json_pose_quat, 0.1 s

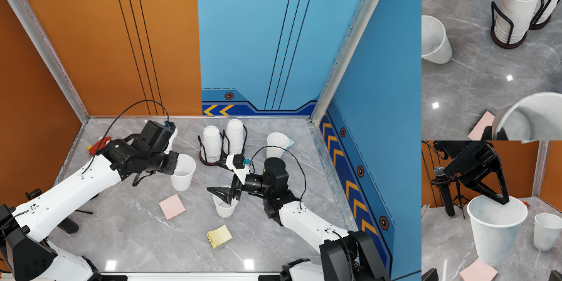R 267 -71 230, 26 96 -8, 97 -26 -1, 93. L 322 71 239, 55 -24 -80, -35 -94 4, 5. Camera -129 -60 878, 64 0 -77, 0 -100 0
{"right": {"position": [0.267, -0.071, 0.230], "rotation": [0.417, -0.585, -0.442, -0.537], "gripper": 0.093}, "left": {"position": [0.322, 0.071, 0.239], "rotation": [0.077, 0.934, -0.162, 0.309], "gripper": 0.005}}

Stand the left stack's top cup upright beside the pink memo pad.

{"right": {"position": [0.282, -0.099, 0.230], "rotation": [0.404, -0.599, -0.426, -0.544]}, "left": {"position": [0.343, 0.088, 0.224], "rotation": [0.097, 0.929, -0.173, 0.314], "gripper": 0.000}}
